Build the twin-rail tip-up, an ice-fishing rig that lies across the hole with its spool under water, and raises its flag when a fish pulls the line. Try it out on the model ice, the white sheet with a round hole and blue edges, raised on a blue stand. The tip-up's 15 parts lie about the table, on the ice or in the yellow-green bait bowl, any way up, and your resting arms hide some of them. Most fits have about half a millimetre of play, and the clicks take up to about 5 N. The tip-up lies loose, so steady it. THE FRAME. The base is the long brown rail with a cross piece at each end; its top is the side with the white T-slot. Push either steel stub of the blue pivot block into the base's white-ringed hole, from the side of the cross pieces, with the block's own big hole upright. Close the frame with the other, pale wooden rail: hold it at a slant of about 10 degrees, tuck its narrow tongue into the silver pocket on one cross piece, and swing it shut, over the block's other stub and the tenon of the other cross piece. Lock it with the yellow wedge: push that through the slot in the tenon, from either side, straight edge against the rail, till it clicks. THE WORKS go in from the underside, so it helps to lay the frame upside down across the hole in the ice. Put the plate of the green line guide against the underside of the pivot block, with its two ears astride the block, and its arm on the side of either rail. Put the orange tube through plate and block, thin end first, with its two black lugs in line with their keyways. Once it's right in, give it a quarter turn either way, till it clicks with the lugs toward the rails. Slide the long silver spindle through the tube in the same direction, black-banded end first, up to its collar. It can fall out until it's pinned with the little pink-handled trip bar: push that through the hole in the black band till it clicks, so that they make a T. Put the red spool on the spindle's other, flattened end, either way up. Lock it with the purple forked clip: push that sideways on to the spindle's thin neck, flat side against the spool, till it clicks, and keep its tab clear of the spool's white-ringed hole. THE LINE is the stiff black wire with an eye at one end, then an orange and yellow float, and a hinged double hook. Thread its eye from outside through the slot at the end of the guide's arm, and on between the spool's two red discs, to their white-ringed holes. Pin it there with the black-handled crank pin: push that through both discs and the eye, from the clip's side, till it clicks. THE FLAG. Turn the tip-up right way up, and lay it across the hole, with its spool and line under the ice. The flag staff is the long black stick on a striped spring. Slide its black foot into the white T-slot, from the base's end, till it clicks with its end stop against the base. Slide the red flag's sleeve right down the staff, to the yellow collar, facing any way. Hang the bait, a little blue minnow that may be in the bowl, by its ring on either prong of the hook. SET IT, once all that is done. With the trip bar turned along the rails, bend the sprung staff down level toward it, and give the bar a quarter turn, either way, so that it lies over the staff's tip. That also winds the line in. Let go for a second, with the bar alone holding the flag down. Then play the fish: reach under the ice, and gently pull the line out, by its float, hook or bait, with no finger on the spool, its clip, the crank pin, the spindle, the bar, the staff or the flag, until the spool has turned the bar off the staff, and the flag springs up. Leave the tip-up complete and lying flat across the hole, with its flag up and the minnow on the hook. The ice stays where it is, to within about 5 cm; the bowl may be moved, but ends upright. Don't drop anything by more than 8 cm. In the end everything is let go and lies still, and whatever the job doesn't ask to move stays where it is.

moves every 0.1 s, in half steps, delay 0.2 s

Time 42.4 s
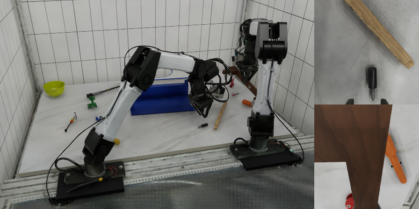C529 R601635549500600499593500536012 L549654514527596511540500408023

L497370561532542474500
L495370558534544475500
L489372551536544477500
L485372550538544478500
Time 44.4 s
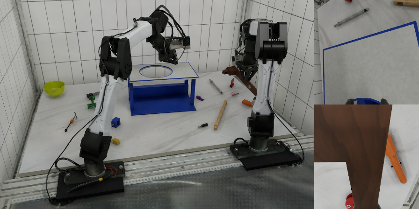C529 R601635549500600499593500536012 L518610557554574541503547412023

L435454535520500500500
L446454529518498500500
L442454528518498500500
L441450528520498500500
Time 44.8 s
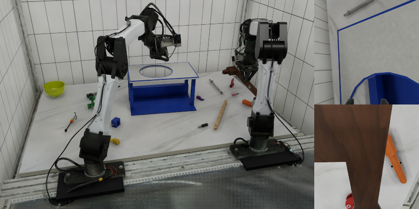C529 R601635549500600499593500536012 L508609563551573545504551414023

L429446533522498501500
L445446527520498500500
L441444526520498500500
L439448523520498502500
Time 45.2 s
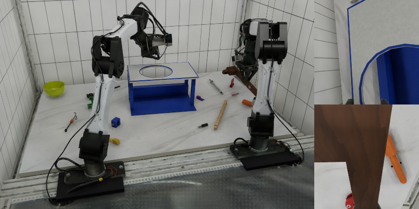C529 R601635549500600499593500536012 L497608568548572550505555417023

L429452525520498502500
L442460520516498502500
L438466521514496501500
L440470521512496501500
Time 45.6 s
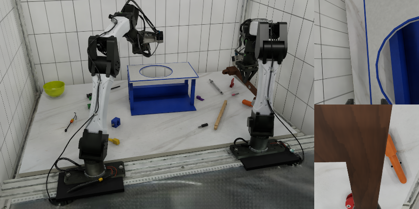C529 R601635549500600499593500536012 L487605572545570555505560420023

L429474525512494501500
L444478520510494500500
L444500522502490498500
L445518525497488497500
